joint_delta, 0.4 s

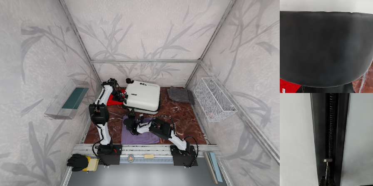R joints 71 136 80 46 76 103, 323 122 113, 99 -9 -4, -4 4 -100, 3. L joints -2 116 109 -76 14 101, 414 249 166, 13 -25 -96, -96 21 -19, 44. Camera -113 46 892, 64 1 -77, 1 -100 -1

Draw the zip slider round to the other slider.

R494402303617467467497 L517499475529509535456
